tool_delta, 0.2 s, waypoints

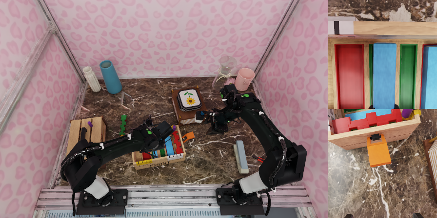R 186 754 398, -48 88 1, 0 -1 100, 54. L -66 856 360, -1 94 33, 98 -5 17, 17. Camera 940, -2 83 55, 100 2 0

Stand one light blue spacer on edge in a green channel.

R498489496503499500501 L493495514502499500483
